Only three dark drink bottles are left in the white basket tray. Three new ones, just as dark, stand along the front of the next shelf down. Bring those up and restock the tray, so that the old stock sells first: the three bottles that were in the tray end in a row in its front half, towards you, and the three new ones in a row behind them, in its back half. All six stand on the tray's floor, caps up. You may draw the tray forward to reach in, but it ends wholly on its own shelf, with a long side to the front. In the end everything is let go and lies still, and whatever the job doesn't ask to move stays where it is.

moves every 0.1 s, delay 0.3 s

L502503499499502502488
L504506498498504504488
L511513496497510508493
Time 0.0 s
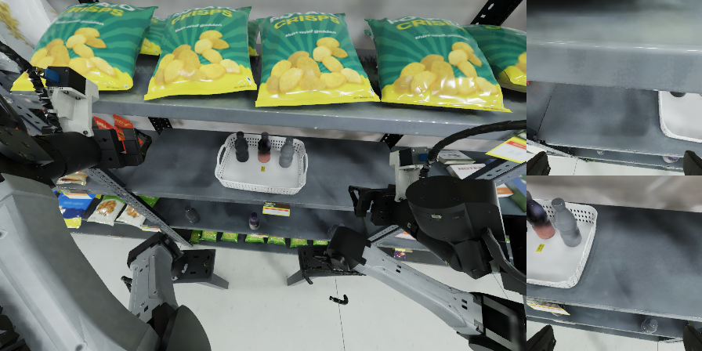C555 R566585298498553585600497504093 L428565316496555583600504503093

L518520494495514510500
L526526491495520513500
L529529489495523515500
L529533489495525515500
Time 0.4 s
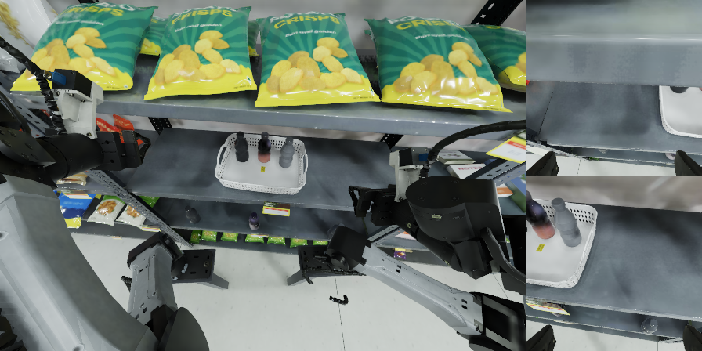C555 R566585298498553585600497504093 L430568315499557582600508496082

L529535490495527515500
L529537495496526513500
L529539499497526511500
L533546509496523505500
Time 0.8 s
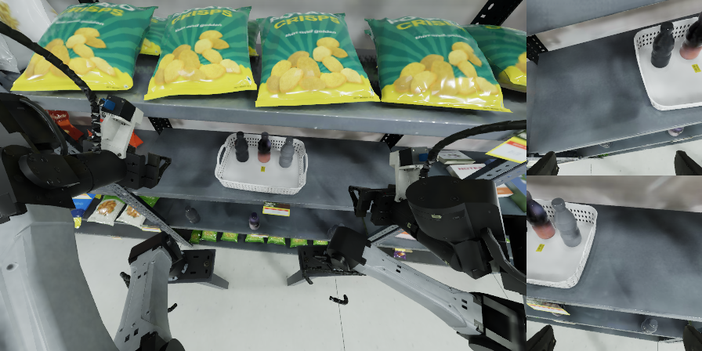C555 R566585298498553585600497504093 L439577313512562578593520470082

L535551519495519500500
L537548528495511496500
L534541536496501493500
L531528542500491492500
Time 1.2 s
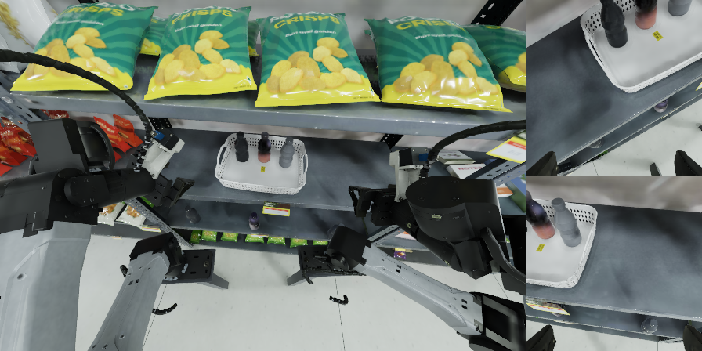C555 R566585298498553585600497504093 L449592312529569567580521444082

L530519546503485491500
L530509548508480490500
L530502550511477489500
L532495551514474488500
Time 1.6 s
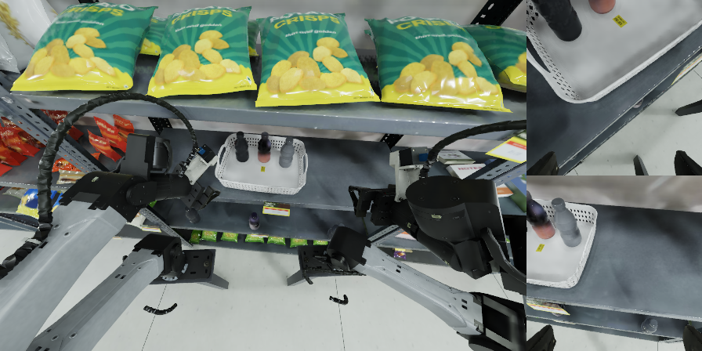C555 R566585298498553585600497504093 L464611318538575553574509433082

L533488553516472487500
L536482554519471486500
L537479554521471486500
L538472554523472485500
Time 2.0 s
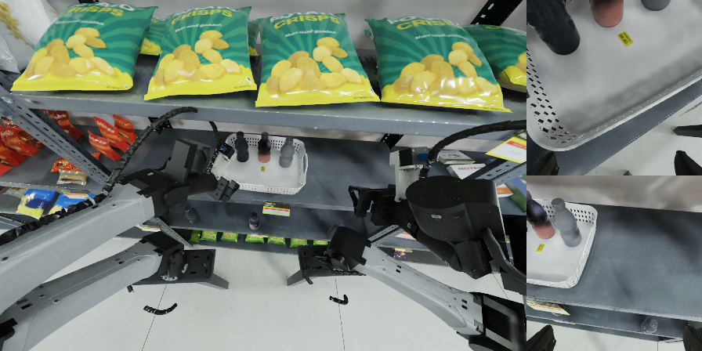C555 R566585298498553585600497504093 L476618329533573560584507446082

L539466555524474485500
L536464552523477485500
L532469547521480486500
L522477540516484489500
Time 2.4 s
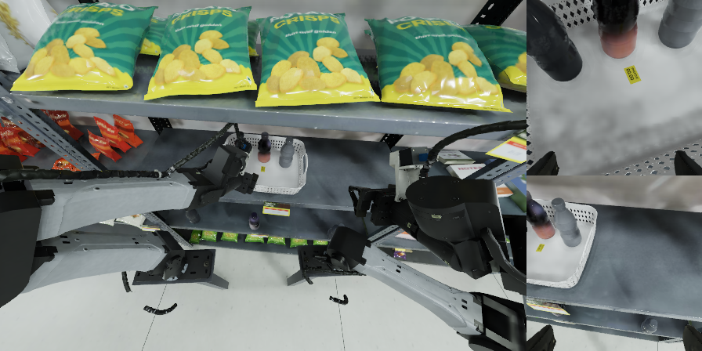C555 R566585298498553585600497504093 L489621340522564574593509464082

L516485535513488491500
L509487527510491493500
L505489521507494495500
L503488514506496496500
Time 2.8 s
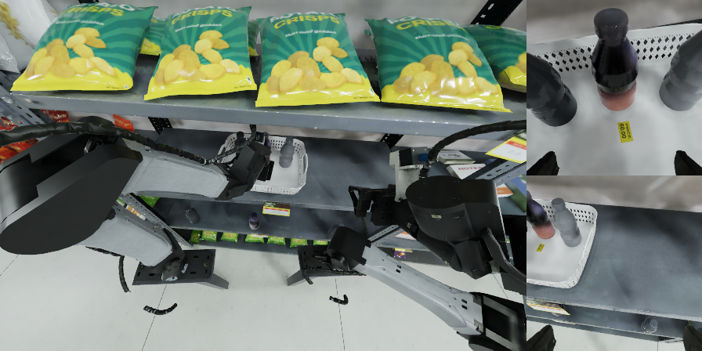C555 R566585298498553585600497504093 L498618351515552584597507478082

L502487511505496496500
L500489510504496497500
L500490509504497497500
L500492508503497498500
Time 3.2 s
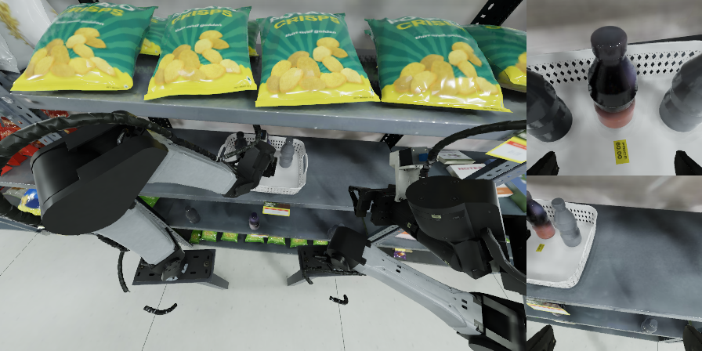C555 R566585298498553585600497504093 L500618354514549586598505481082

L499492508503497498500
L499493506503497498500
L499495504502498499500
L499498502
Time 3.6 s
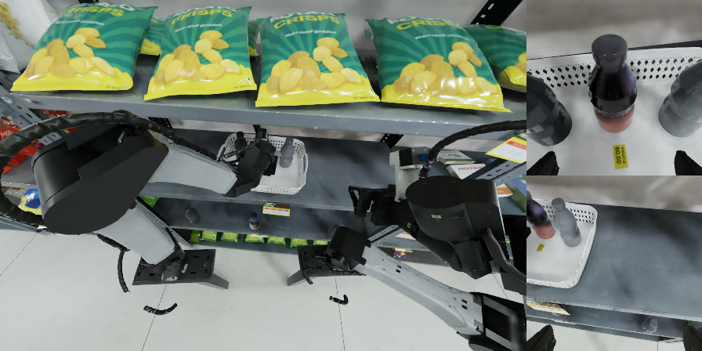C555 R566585298498553585600497504093 L500617355514548587598505481082

hold
hold
hold
hold
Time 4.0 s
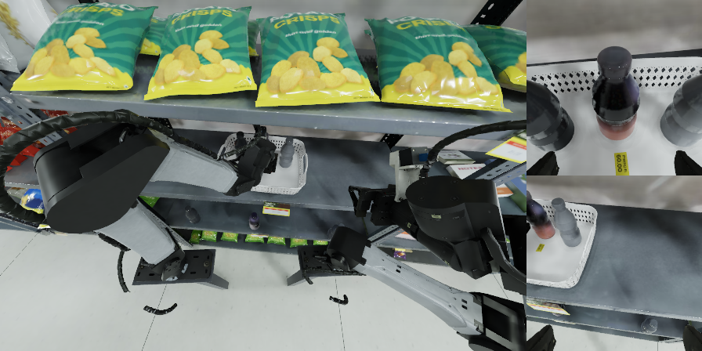C555 R566585298498553585600497504093 L500616356513546588599504484082

L503501505500501499500
L506501511501502499500
L509507525
L511512534
L512516538499503500500
L511516537499504500500
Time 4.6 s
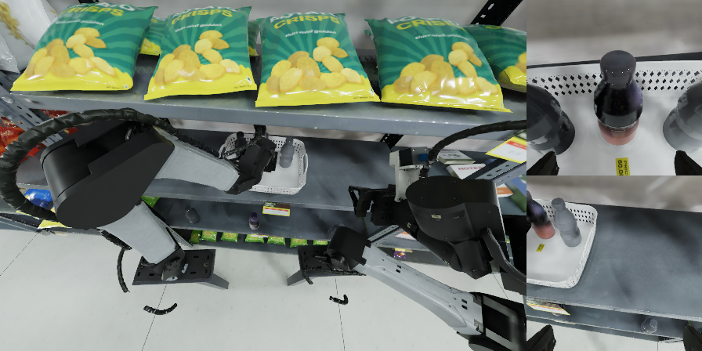C555 R566585298498553585600497504093 L500617360511545589599503486082

L511513530500504500500
L510511524500505500500
L509509514500505500500
L508506509500505500500
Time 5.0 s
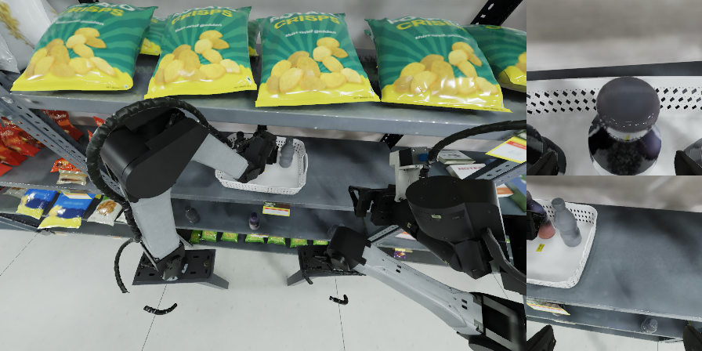C555 R566585298498553585600497504093 L501622373510546589599503488082

L507503504500504500500
L507502501500504500500
L506501499499504501500
L505502499499504501500
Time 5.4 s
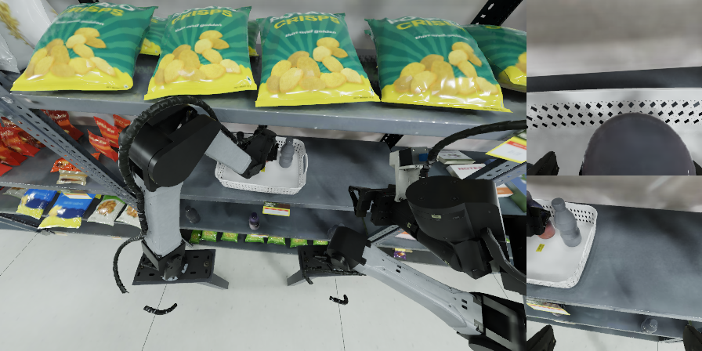C555 R566585298498553585600497504093 L502625378510545589599503487082

L505502499499504501500
L505503498499504501500
L504503498499503501460
L503503499499502501460
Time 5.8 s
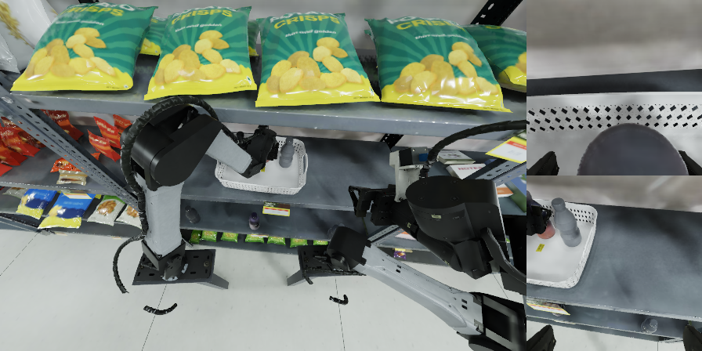C555 R566585298498553585600497504093 L503624378511545589599502486082

L501503499499501501460
L500502499499500500460
L500502499499500500460
L500502499499500500460
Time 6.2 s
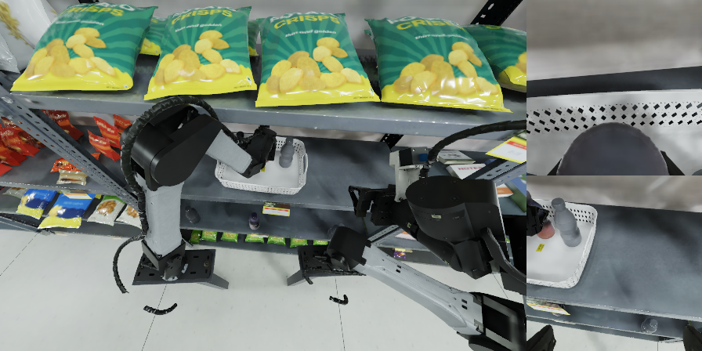C555 R566585298498553585600497504093 L504624378513545588599503484056

L499501499
L499499498498500501490
L499494499
L499489499499500500490
L499490499
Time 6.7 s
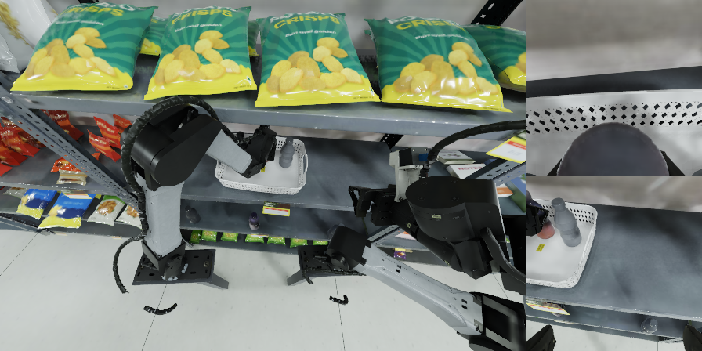C555 R566585298498553585600497504093 L504624378513545588599503484056

L499490498
L499490498
L499490498
L498490498
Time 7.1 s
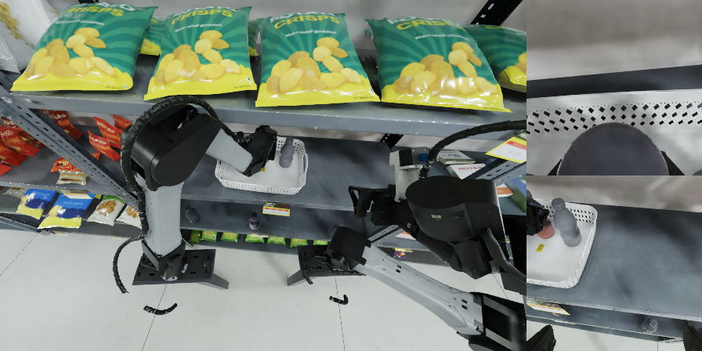C555 R566585298498553585600497504093 L504624378512546588599504484056

L498490498
L499490498
L499491499
L500491501503499499490
L500491502503499498490
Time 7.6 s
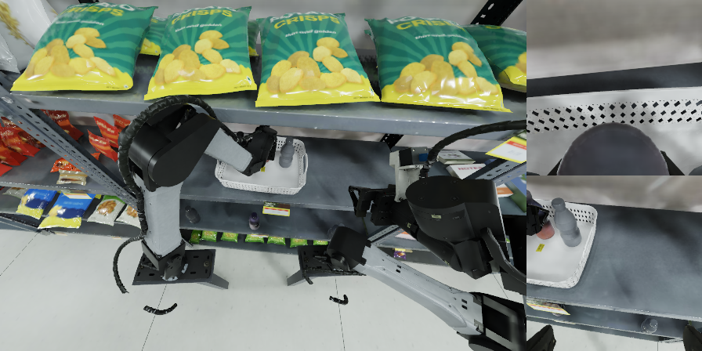C555 R566585298498553585600497504093 L504624378513548587598504483056

L500491502503499498490
L500491502503499498490
L500492502503499498490
L501492503503499498490
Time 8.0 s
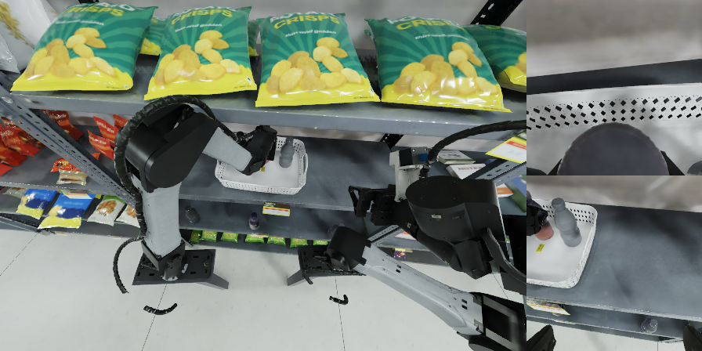C555 R566585298498553585600497504093 L504624377513549586598505483056

L501494503503499498490
L501494502503499499490
L501495502503499499490
L500497501
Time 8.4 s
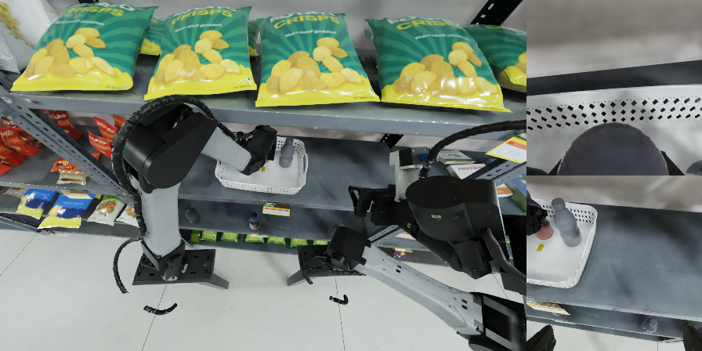C555 R566585298498553585600497504093 L503624377513548586598504483056

hold
hold
hold
hold
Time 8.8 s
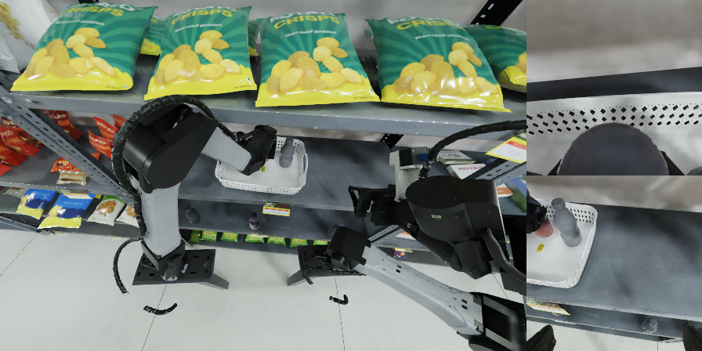C555 R566585298498553585600497504093 L503622378513546588599503484056

hold
L497497498501498500490
L494493496502496499490
L490484488504493499490
L489474481506491497490
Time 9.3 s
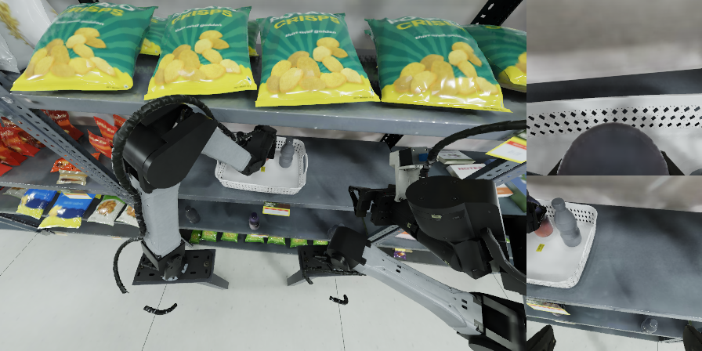C555 R566585298498553585600497504093 L503622378512546588599504484056

L485464470510488497490
L479458462512485497490
L464457455514481499490
L452456451516478501490
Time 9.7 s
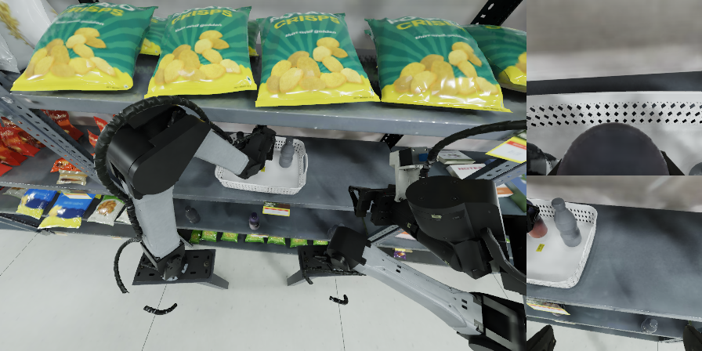C555 R566585298498553585600497504093 L500617372507541591600504491056

L435461458516473505490
L424466466514470509490
L418477481509469513490
L416486489504470516490
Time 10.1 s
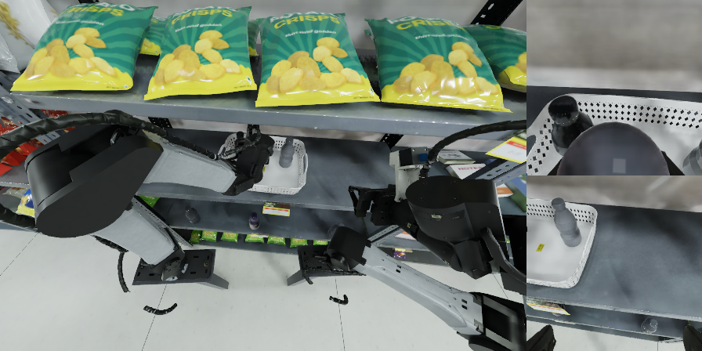C555 R566585298498553585600497504093 L491604358495528596600502505056

L417501504497475514490
L422514514492481512490
L441525525488493506490
L461534533485504500490
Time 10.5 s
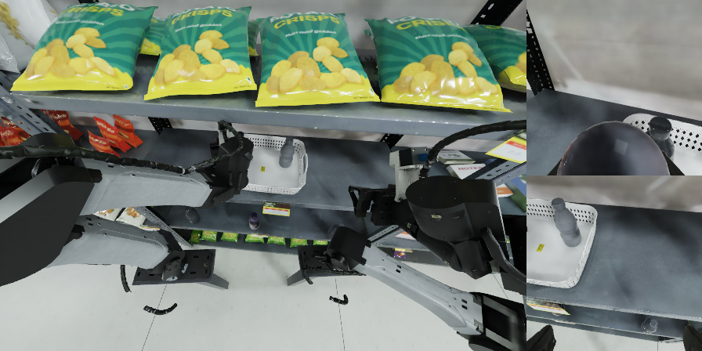C555 R566585298498553585600497504093 L463594352462514591592508537056

L483537537484515496490
L495540540483521494490
L504535540484525492490
L507530540486526491490
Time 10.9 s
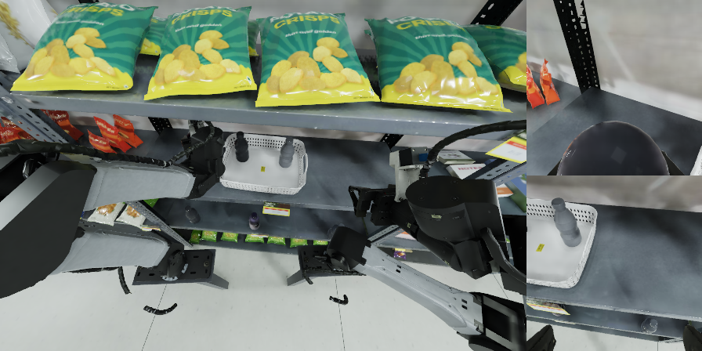C555 R566585298498553585600497504093 L442599359450520584587512548056

L508527536488527492490
L508527533488527493490
L508526529489526494490
L509523526491525495490
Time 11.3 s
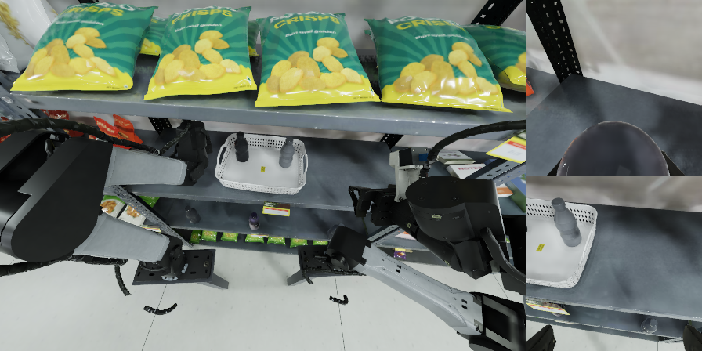C555 R566585298498553585600497504093 L437607369467533588594508532056

L509520522494523496490
L508519520495522497490
L506519517497518497490
L505517516499516498490
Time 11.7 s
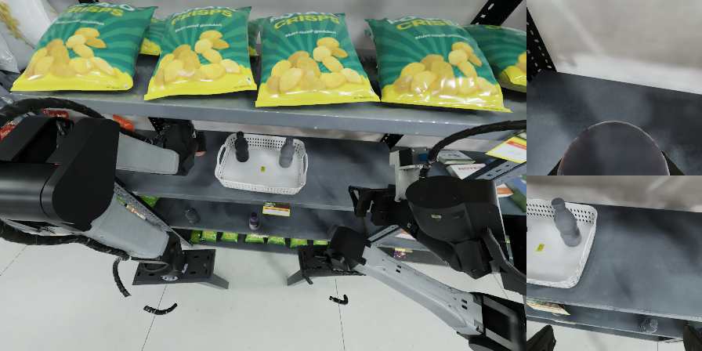C555 R566585298498553585600497504093 L435613376484542589599505516056

L506515513500512498490
L507514512501510499490
L508513510502508499490
L507513509502506499490
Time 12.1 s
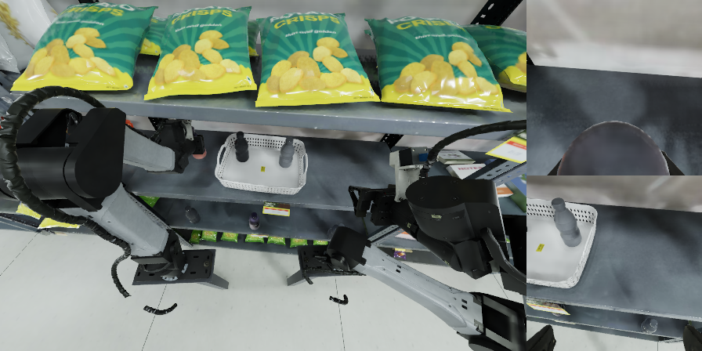C555 R566585298498553585600497504093 L434620377494547588600503505056

L505513507501505499490
L505513505500505499490
L505510503499505499490
L505509503499505499490
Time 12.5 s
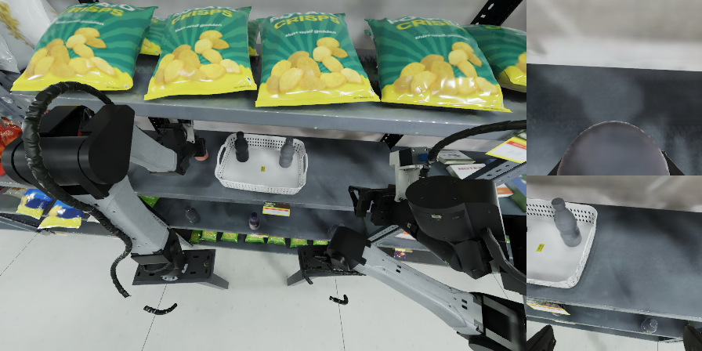C555 R566585298498553585600497504093 L434623379497546589600503502056

L504508502499504499490
L504508502499504499490
L504509502499504499490
L504509502499504499490
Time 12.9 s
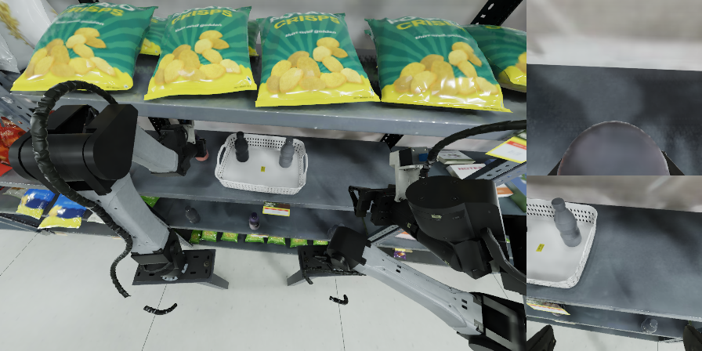C555 R566585298498553585600497504093 L435624379497546589600503502056

L504508501498504499490
L503504501499503499490
L502501501
L501501501
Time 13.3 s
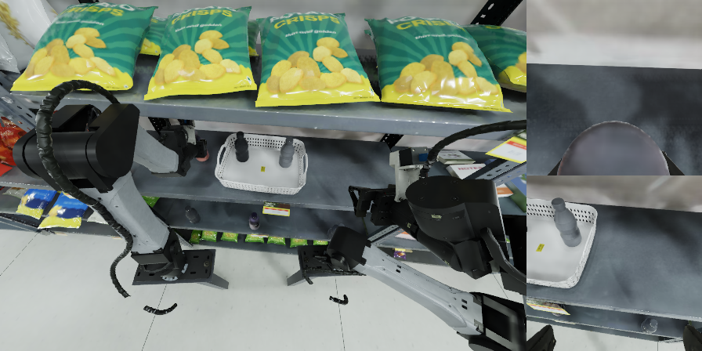C555 R566585298498553585600497504093 L435626379499546589600502500056

hold
hold
hold
hold
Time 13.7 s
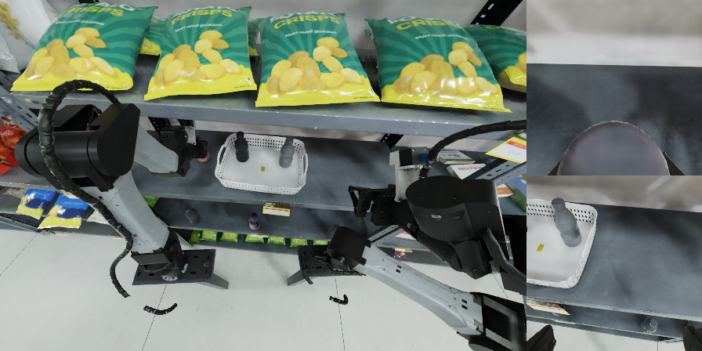C555 R566585298498553585600497504093 L435626380501546589600502498056

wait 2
L500501500499499500531
L499501500499499500531
L500502500499499500527
L500506496
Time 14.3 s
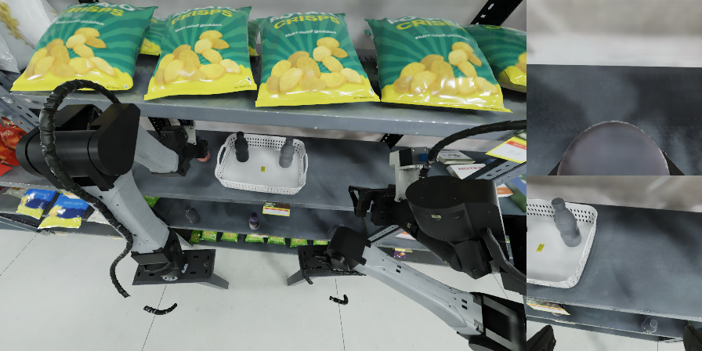C555 R566585298498553585600497504093 L436626380501546589600502498058

L500508495
L500508495
L500508495
L500506491
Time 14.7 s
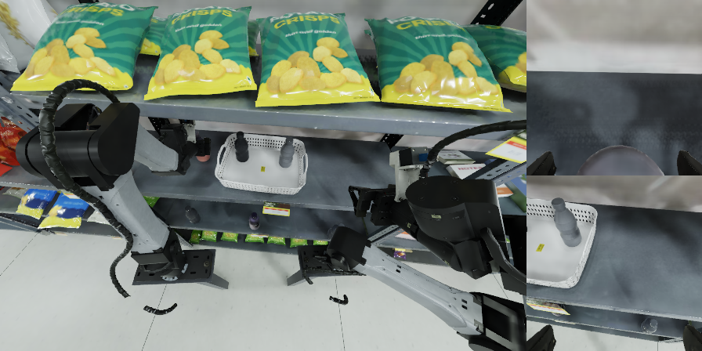C555 R566585298498553585600497504093 L436624381501544590600502498085

L499504487497499500500
L497496478499496500500
L495483473501493500500
L501470469506490500500
L508465469509487500500
L521472469510486499500
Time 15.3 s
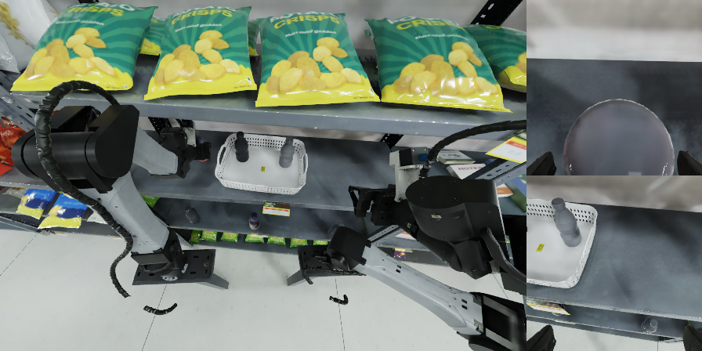C555 R566585298498553585600497504093 L435625375499547588600502500085

L525477471510485498500
L525483473510484498500
L523484474511483498500
L522486474512483499500
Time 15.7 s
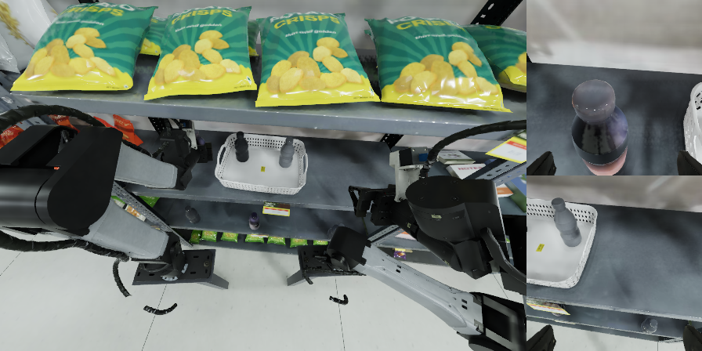C555 R566585298498553585600497504093 L443616365492539592600502508085

L521487472512483499500
L521488469512483498500
L521490466512484497500
L522494460512485496500
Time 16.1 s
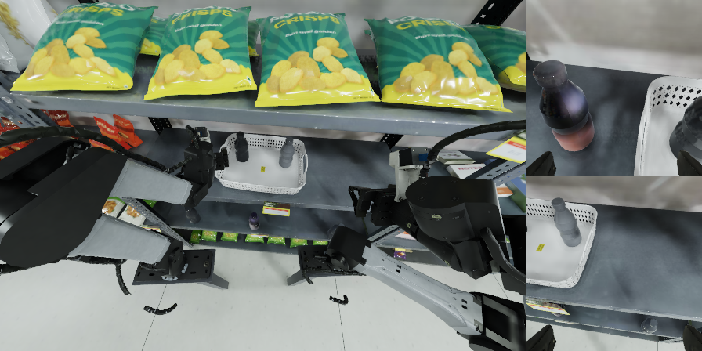C555 R566585298498553585600497504093 L457614357486532594599502515085

L522498456512486495500
L528504448511492493500
L533508443511496491500
L535521439508504492507
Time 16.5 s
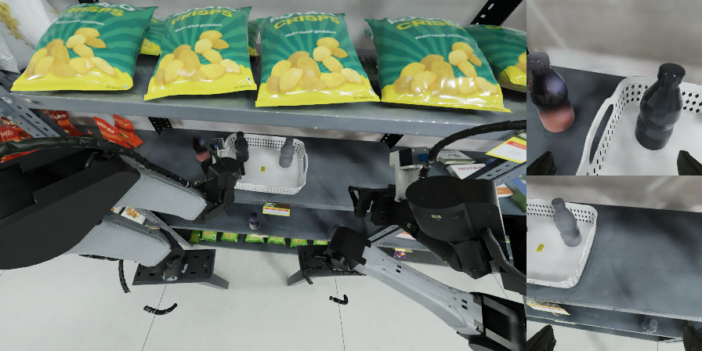C555 R566585298498553585600497504093 L471613345482522596598498519085

L535532439505510494507
L526549445500513499500
L521559452496515504500
L511570463491512508500
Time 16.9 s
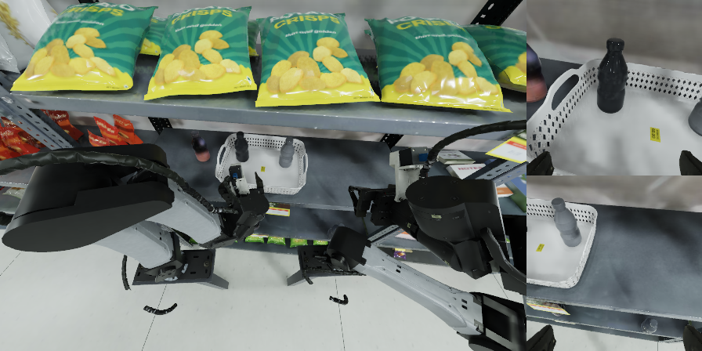C555 R566585298498553585600497504093 L488619325495517598599492506092

L507577470489510509500
L503583480486504507500
L498588486484500507500
L494589493484495505500
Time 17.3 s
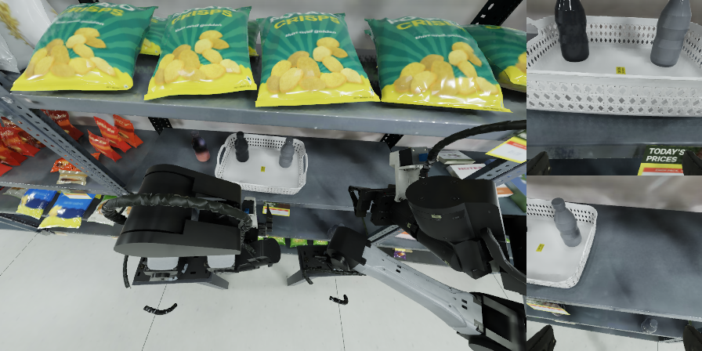C555 R566585298498553585600497504093 L494637312510522597600498490092

L491590496485492504500
L487589500486490504500
L483587503487489504500
L481578507490490504500
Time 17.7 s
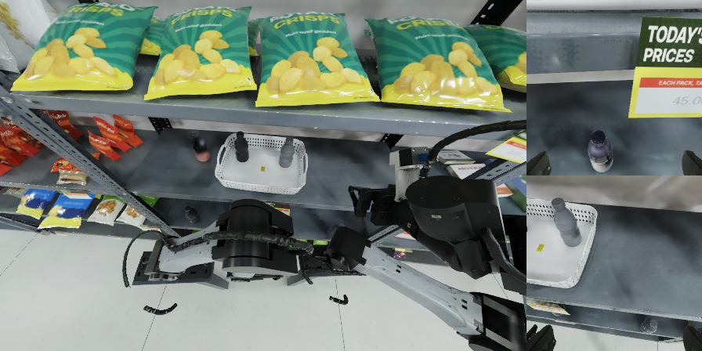C555 R566585298498553585600497504093 L498668307510538592599500489092

L480572508491492505500
L480559511493494505500
L483549513495495504500
L485533513497497504500
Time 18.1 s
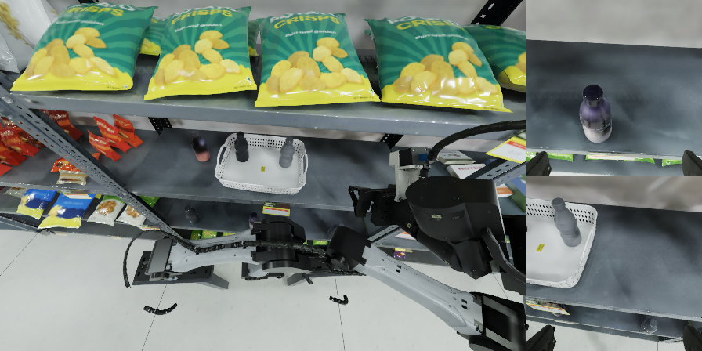C555 R566585298498553585600497504093 L497694309501548588600499499092

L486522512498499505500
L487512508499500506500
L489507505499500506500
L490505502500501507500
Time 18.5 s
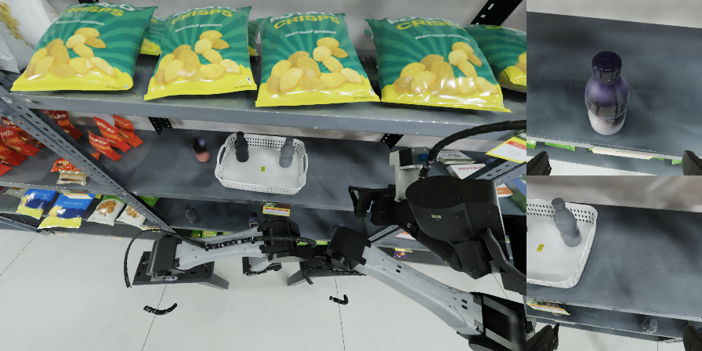C555 R566585298498553585600497504093 L494707313497552586600498505092

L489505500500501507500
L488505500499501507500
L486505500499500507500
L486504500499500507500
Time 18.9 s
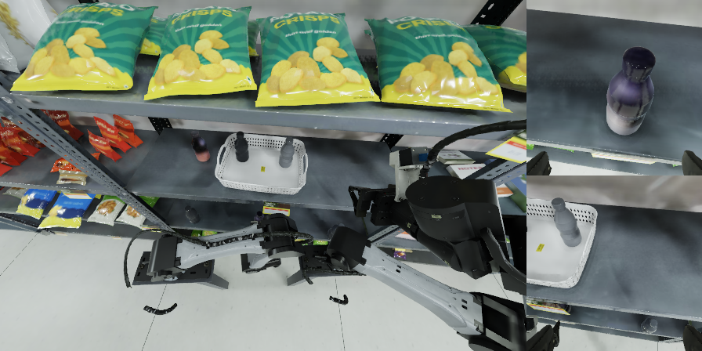C555 R566585298498553585600497504093 L495708314498552586600497505092

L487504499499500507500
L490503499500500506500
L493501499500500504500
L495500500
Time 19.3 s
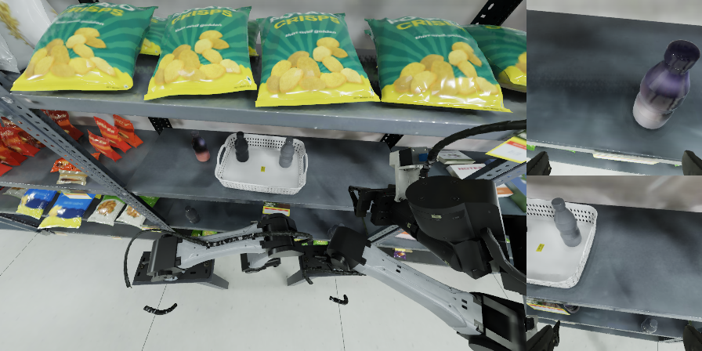C555 R566585298498553585600497504093 L493708315497552585600499505092

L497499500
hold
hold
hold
